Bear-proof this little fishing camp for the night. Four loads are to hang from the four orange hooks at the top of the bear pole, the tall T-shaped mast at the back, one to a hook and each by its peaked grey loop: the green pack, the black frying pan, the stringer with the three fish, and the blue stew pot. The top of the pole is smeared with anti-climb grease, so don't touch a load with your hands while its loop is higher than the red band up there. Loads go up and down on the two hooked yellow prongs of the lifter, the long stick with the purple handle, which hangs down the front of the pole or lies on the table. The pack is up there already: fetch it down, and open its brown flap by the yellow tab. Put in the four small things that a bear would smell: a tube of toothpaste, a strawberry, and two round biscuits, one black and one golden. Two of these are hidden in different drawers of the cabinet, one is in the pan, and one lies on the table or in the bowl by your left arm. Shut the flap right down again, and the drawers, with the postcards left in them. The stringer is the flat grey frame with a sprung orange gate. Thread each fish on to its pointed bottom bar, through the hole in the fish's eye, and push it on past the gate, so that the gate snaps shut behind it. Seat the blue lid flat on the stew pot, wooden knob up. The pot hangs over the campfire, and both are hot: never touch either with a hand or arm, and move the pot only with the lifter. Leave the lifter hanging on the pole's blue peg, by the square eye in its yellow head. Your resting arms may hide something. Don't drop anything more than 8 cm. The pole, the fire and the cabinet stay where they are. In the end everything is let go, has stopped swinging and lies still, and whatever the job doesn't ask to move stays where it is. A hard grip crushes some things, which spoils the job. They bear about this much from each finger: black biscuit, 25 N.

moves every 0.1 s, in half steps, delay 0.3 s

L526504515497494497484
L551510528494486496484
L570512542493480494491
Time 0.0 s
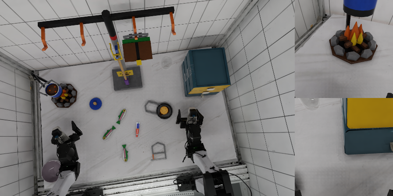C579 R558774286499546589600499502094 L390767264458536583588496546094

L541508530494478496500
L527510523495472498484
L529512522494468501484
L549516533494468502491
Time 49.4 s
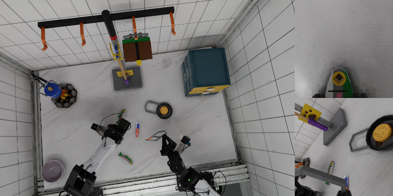C579 R522758252463536586564576496004 L443791256456588517542503591041

hold
hold
R501504497
hold
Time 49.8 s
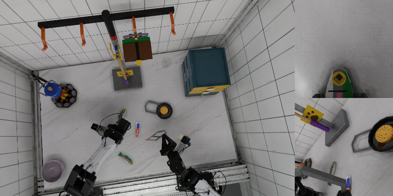C579 R522757252463535586564577496004 L443791256456588517542503591041

R502504499
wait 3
L502500499499500498476
L502500499499500498476
L499500498499500498486
L502500499499500498491
L502500499499500498491
L502500499500500500491
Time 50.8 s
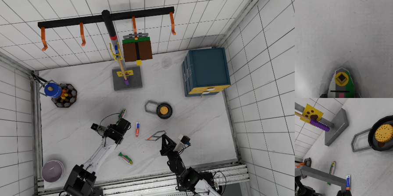C579 R522757252463535586564577496004 L443791256456588517542503591027

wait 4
L502452499
L504406498
L522368495504510489490
L543342493511518480490
L567342478512532471490
L587354469511542465490
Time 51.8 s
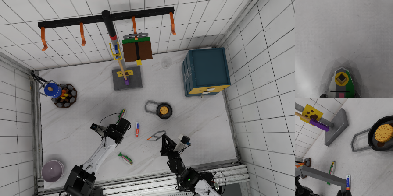C579 R522757252463535586564577496004 L443787255455588515542506590027

L603374462511552460490
L610384462512558458490
L621390463518566455490
L632392463523572451490
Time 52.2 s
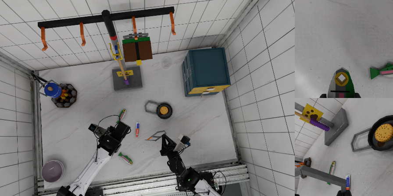C579 R522757252463535586564577496004 L451765253470592526554494584027

L641408463528580449490
L645422462534584446490
L644446464537582449490
L645452473541580448490
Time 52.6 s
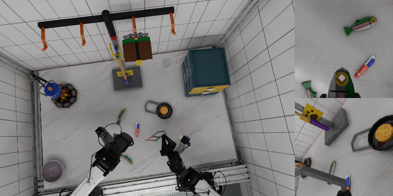C579 R522757252463535586564577496004 L467751246498593536574477563027

L636458483542572451490
L626454489544564451490
L598446499536546458490
L570436507531530465490
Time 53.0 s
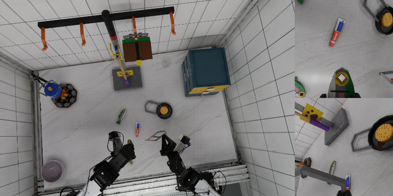C579 R522757252463535586564577496004 L483750238529587539586458530027

L551430513525518472490
L540436511521512478490
L532444508518508481490
L529446507516506482490
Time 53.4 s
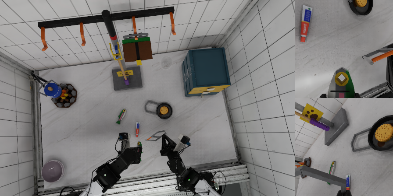C579 R522757252463535586564577496004 L492751236546580538584447510027

L527450506514506483490
L520462507512504486490
L513476505507502491490
L506490504
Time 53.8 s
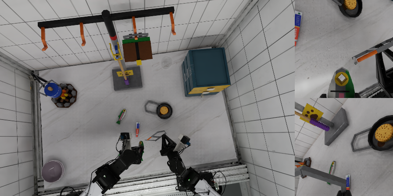C579 R522757252463535586564577496004 L494748236551576541582443505027

L503496501
hold
hold
hold
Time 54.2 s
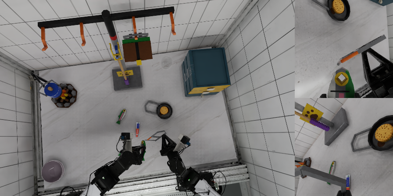C579 R522757252463535586564577496004 L497744237555572543579439501027

L501506506499498503490
L502510510
L504512514497498503490
L505518517495496504490
L503520518495496504490
L504526514494498507490
L507528510494500507490
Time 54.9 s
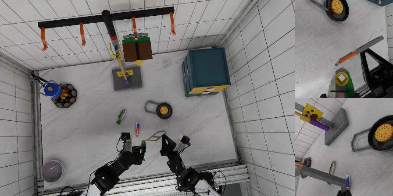C579 R522757252463535586564577496004 L497743238555571543579438501027

L506524508494498507490
L503522507496498506490
L498520505495498504490
L498518505495498504490
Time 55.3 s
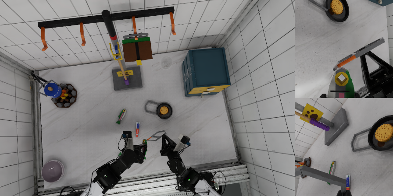C579 R522757252463535586564577496004 L498745239555572543579439501027

L498518505495498504490
L498518505495498504490
L500516504
L499512503
L498506501
hold
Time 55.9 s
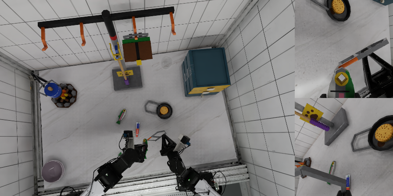C579 R522757252463535586564577496004 L499746239554573542580440502027

hold
hold
L496502502
L494502502
L495502504
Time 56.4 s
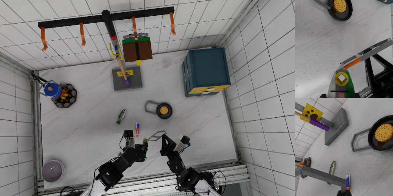C579 R522757252463535586564577496004 L499747239553574541580441502027

L495502504
L496502502
hold
hold
L498506501499500503490
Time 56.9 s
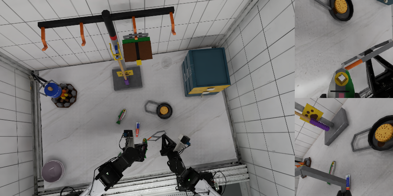C579 R522757252463535586564577496004 L498747240553574541580441503027

L500510500
L500514500
L503516501497500503490
L503518501
L503520501497500503490
L500512500
L500510500
